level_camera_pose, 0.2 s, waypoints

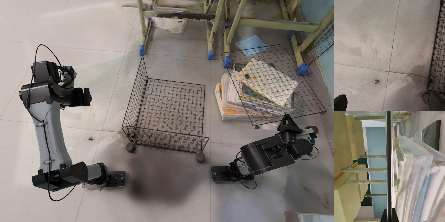R 549 755 363, 22 -1 98, -1 100 1, 3. L -356 642 388, -2 89 46, 100 -1 6, 92. Camera 960, 0 89 46, 100 0 0
R637689341522499598499600501003 L411661347498589546600499506092

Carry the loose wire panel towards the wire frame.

R638685340524499597499600502000
